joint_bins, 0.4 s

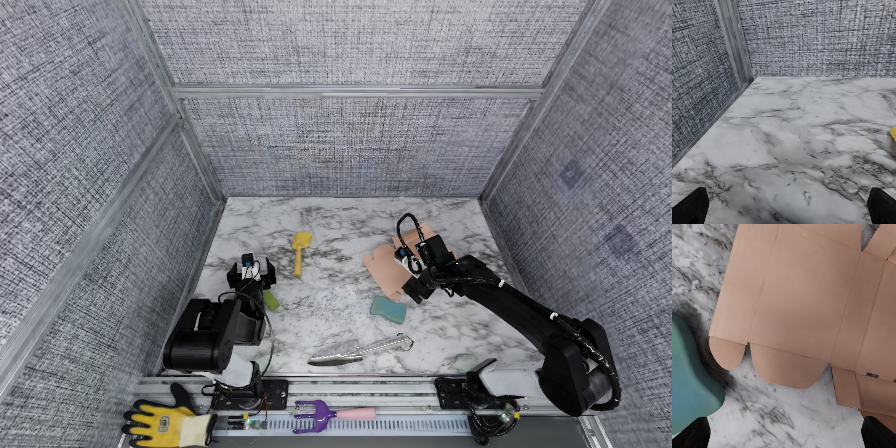R joints 27 77 55 -42 4 -21, 284 -175 110, 40 12 -91, 68 -70 21, 89. L joints -1 89 9 70 -16 3, 349 343 106, 95 26 -16, 24 -96 -10, 93. Camera -124 72 881, 64 0 -77, 0 -100 0

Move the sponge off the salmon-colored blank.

148 160 155 101 124 116 242 128 128 128 128 128 128 255
